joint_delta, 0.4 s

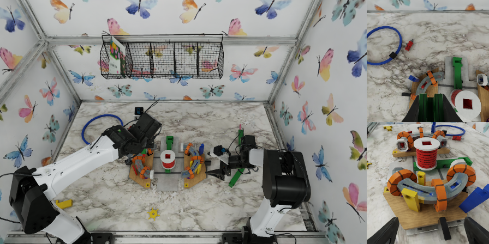R joints -4 102 45 -20 -62 -77, 300 -175 74, 17 88 -44, 98 -18 3, 90. L joints -44 91 80 -49 -31 -38, 341 104 220, 68 10 -73, 7 -100 -6, 26. Camera -122 -60 883, 63 0 -78, 0 -100 0

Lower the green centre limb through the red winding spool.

R501503500489494500501 L408525456658391483474
